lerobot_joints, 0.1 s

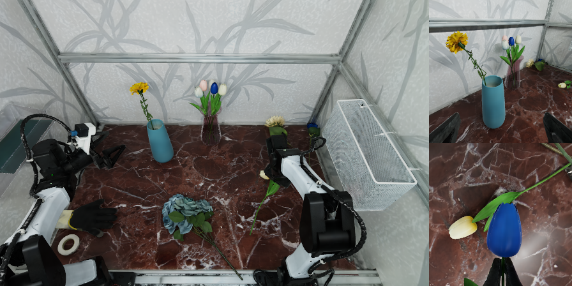R joints 5 94 68 -49 16 47, 349 -324 100, 26 -26 -93, -70 -72 0, 2. L joints 19 73 49 13 58 8, 378 282 299, 76 -64 -10, -65 -76 2, 95. Camera -115 -63 885, 64 0 -77, 0 -100 0
{"right_j1.pos": 5.1, "right_j2.pos": 94.2, "right_j3.pos": 67.8, "right_j4.pos": -48.6, "right_j5.pos": 16.3, "right_j6.pos": 46.8, "right_grip.pos": 3, "left_j1.pos": 19.4, "left_j2.pos": 72.9, "left_j3.pos": 49.1, "left_j4.pos": 13.4, "left_j5.pos": 58.4, "left_j6.pos": 7.8, "left_grip.pos": 100}

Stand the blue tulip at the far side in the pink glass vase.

{"right_j1.pos": 5.3, "right_j2.pos": 94.0, "right_j3.pos": 68.0, "right_j4.pos": -48.6, "right_j5.pos": 16.2, "right_j6.pos": 46.1, "right_grip.pos": 0, "left_j1.pos": 19.4, "left_j2.pos": 72.9, "left_j3.pos": 49.1, "left_j4.pos": 13.4, "left_j5.pos": 58.4, "left_j6.pos": 7.8, "left_grip.pos": 100}
